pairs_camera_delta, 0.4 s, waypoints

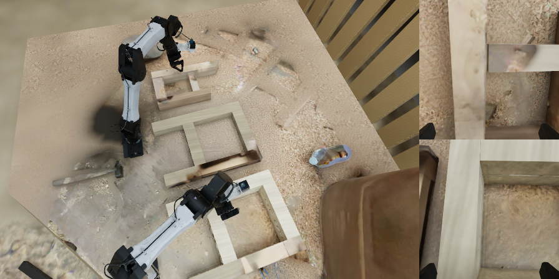R 82 219 921, 53 16 83, 36 85 -39, 94. L -158 -397 1273, 25 43 87, 24 84 -49, 94. Camera 1106, 0 -44 -90

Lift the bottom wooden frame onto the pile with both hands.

R: position x=-13 y=-39 z=+31 rotation rx=-2.2 ry=+0.7 rz=+3.4 grip=+1 | L: position x=+0 y=+35 z=+5 rotation rx=+3.0 ry=-2.4 rz=+0.5 grip=+1
